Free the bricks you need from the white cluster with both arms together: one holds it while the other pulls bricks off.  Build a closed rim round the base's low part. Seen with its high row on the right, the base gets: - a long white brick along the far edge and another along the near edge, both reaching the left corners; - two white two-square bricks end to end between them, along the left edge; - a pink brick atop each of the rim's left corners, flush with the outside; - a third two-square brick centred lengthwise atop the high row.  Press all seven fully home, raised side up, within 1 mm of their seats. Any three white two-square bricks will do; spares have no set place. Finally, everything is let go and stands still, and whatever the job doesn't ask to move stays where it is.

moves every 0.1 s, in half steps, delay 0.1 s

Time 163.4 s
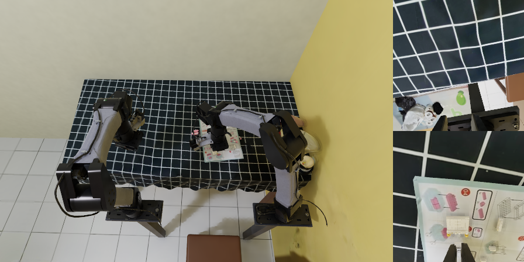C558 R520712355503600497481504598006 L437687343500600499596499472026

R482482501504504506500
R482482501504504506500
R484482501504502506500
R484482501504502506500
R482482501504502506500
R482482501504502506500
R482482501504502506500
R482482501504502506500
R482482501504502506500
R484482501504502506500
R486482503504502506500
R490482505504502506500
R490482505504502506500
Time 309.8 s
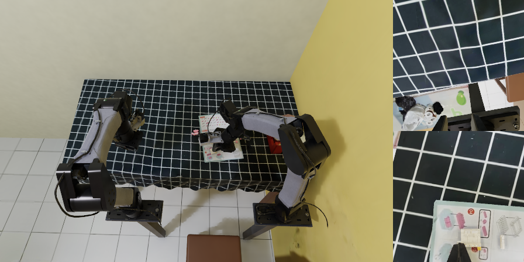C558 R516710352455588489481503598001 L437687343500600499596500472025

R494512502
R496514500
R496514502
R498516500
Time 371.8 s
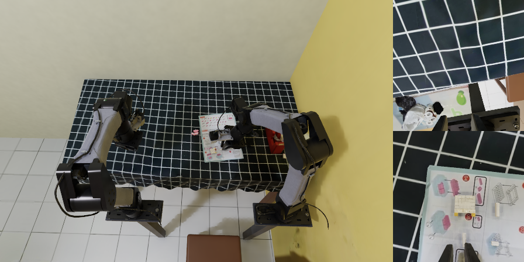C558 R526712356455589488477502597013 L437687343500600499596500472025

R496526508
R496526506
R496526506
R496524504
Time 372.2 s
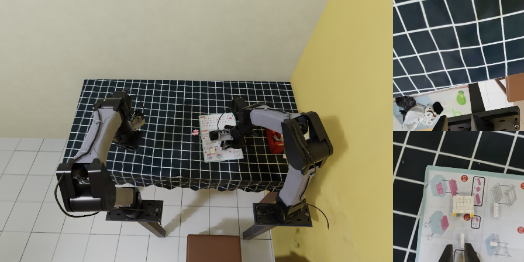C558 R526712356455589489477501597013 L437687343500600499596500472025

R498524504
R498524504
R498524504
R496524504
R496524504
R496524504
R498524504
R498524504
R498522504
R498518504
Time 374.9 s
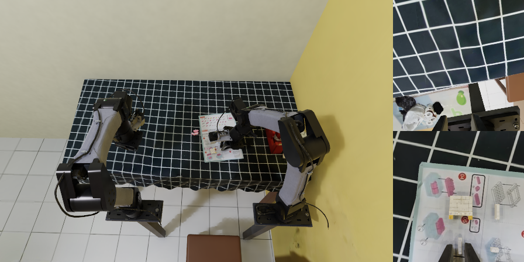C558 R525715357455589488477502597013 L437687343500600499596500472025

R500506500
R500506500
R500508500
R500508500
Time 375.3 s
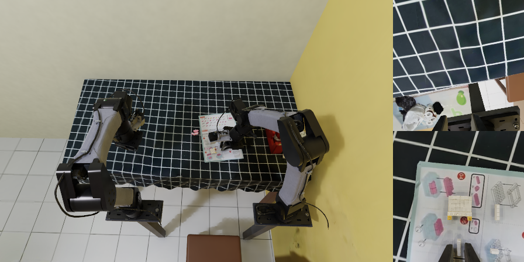C558 R525716357455589488477501597013 L437687343500600499596500472025

R500506498
R500504498
hold
hold
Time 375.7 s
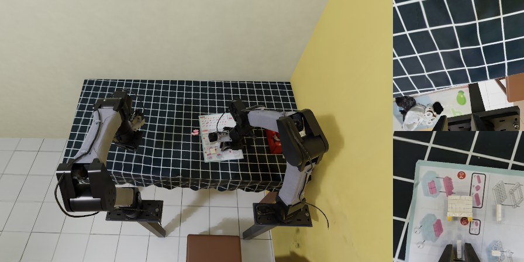C558 R525717357455589488477502597013 L437687343500600499596500472025

hold
hold
hold
hold
R500502500
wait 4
R500500500500500500492
R500498500500500500492
hold
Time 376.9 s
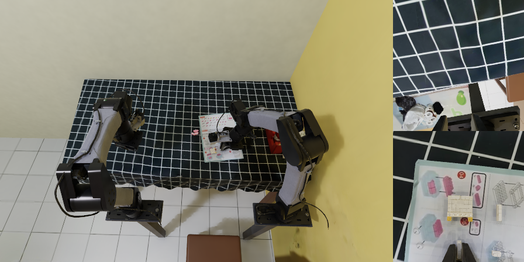C558 R525717357455589488477501597005 L437687343500600499596500472025

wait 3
R500464500
R500428500
R482424493500502500500
R469424490504504502500
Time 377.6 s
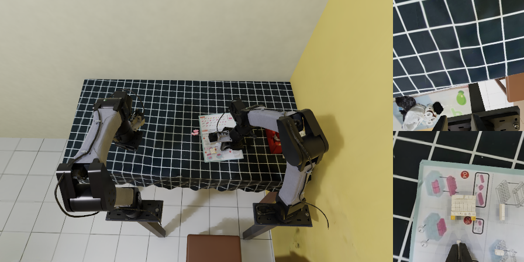C558 R526715357456589487478503597003 L437687343500600499596500472025

R461438484504506502500
R469454484
R477468491502508500500
R482476495502508500500
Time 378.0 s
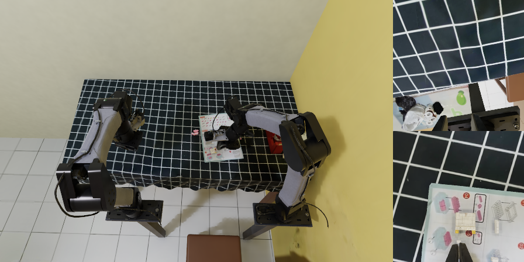C558 R521711355455588487478503598003 L437687343500600499596500472025

R480478495504506500500
R480482497506504500500
R480484499508504502500
R482486501508506502500
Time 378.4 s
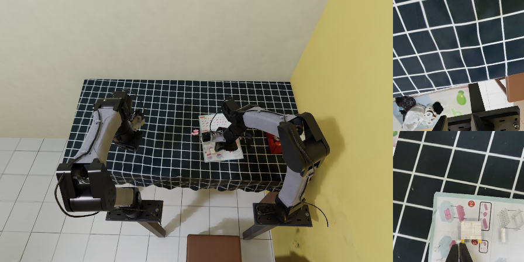C558 R518711352455588486480506598003 L437687343500600499596500472025

R482488501508506502500
R484486505510504503500
R488482507510504501500
R492482508510502501500
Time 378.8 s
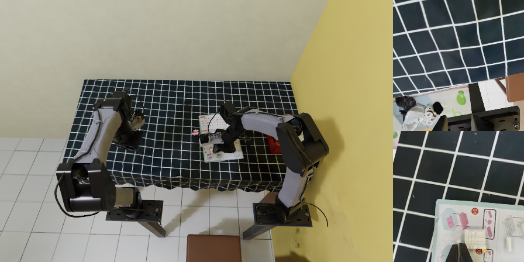C558 R516712351455588486481506598003 L437687343500600499596500472025

R494480508510502501500
R496480508510502501500
R496480508508502500500
R496480508508502500500
R496480508508502500500
R496480508508502500500
R496480508508502500500
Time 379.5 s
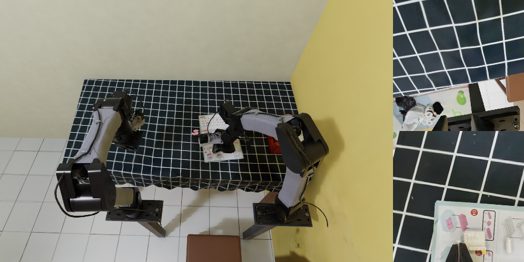C558 R516712351455588486482506598003 L437687343500600499596500472025

R496480508508500502500
R496482508508500502500
R498488506
R498494504
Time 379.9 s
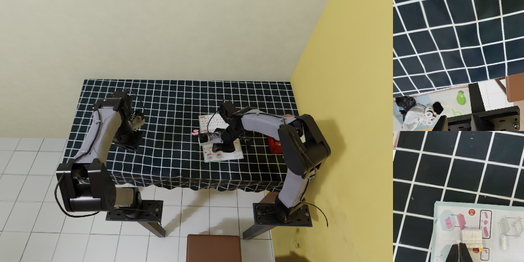C558 R516710352455589489482504598003 L437687343500600499596500472025

R498494504
R498494504
R498494504
R498494504
R498494504
R498496504
R498496504
hold
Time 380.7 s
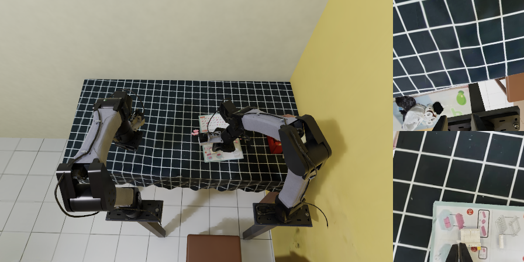C558 R516710352455589490482502598003 L437687343500600499596500472025

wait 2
R498506502
R496512502
R496516502
R498522500
R500526498
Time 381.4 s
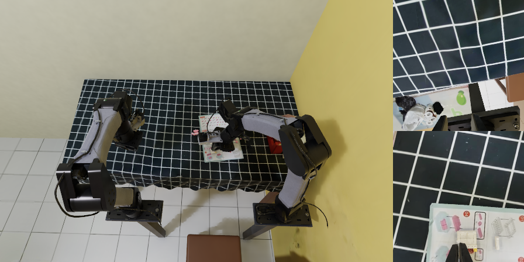C558 R515709353454588491482500598003 L437687343500600499596500472025

R500530496
R502532494
R502534492494500496500
R504536492492500496500
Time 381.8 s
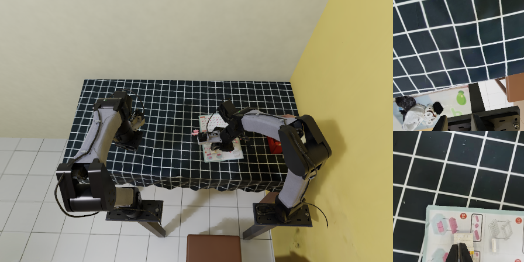C558 R514710354453588493482498598003 L437687343500600499596500472025

R504534492492500496500
R504534492492500496500
R507534490492500496500
R507534490490500495500
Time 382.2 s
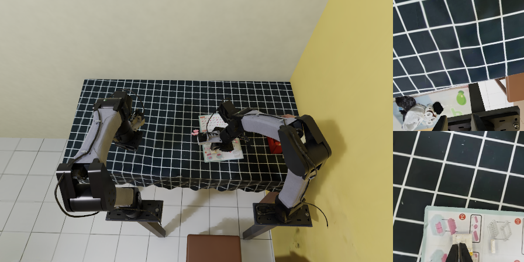C558 R514710354453588493482497598003 L437687343500600499596500472025

R507534490490500495500
R507532490490500495500
R505532490490500495500
R505532490490500495500
R507532490490500495500
R507532490490500495500
R505532490490500495500
R507532490490500495500
R507532490490500495500
R507532490490500495500
R507532490490500495500
R507532490490500495500
R504526492492500496500
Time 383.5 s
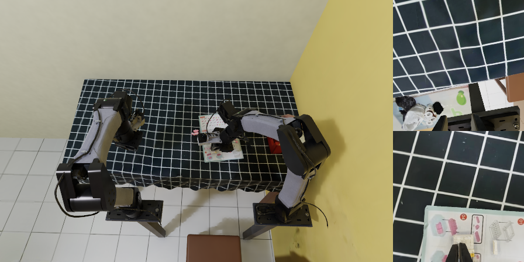C558 R514712354453588492482499598003 L437687343500600499596500472025

R502516494
R500506498
hold
hold
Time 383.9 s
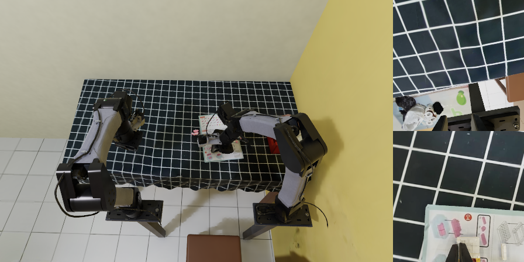C558 R515714353455589490482501598003 L437687343500600499596500472025

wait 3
R500504498
R500506500
R500506500
R500504500
R500504500
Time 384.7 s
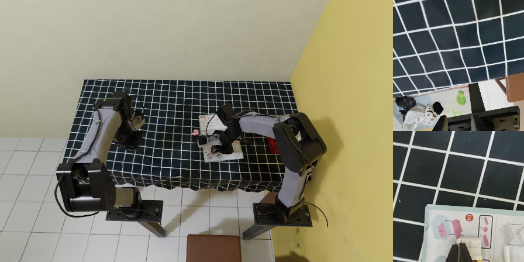C558 R515715353455589490482502598003 L437687343500600499596500472025

hold
R500504500
hold
hold
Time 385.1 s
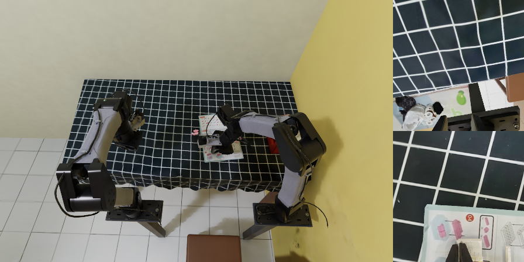C558 R515716353455589490482502598003 L437687343500600499596500472025

hold
hold
hold
R500500502
hold
hold
R502500502
hold
hold
R502500502
R502500502
R502500502
hold
hold
R502500502
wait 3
R500500504
R502498504
R502498504
R504498504
R504498504
R504498504
R504498504
R504498504
R504498504
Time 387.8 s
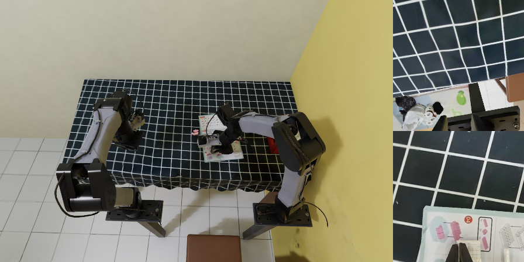C558 R515716353454588490481502598003 L437687343500600499596500472025

R504498504
R504498504
R504498504
R502500502
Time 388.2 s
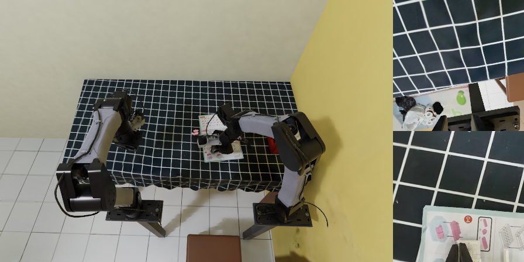C558 R515716353454588489481502598003 L437687343500600499596500472025

R502500502
hold
hold
hold
hold
R502500500
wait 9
R502498500
hold
R504498500
R504498500
R504498500
R504498500
hold
hold
hold
hold
R504502498
R508508496498500496500
R508510494
R510514493496500494500
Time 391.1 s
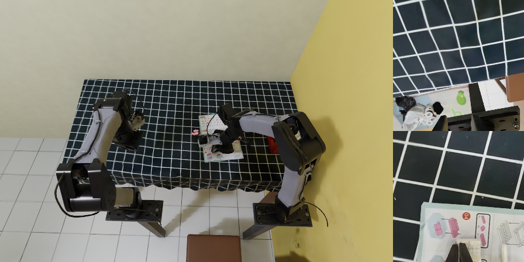C558 R515716354454588490481502598003 L437687343500600499596500472025

R515518489496500492500
R515518489494500492500
R515518489494500492500
R515518489494502492500
R515518489494502492500
R513518489494502492500
R513518487494502494500
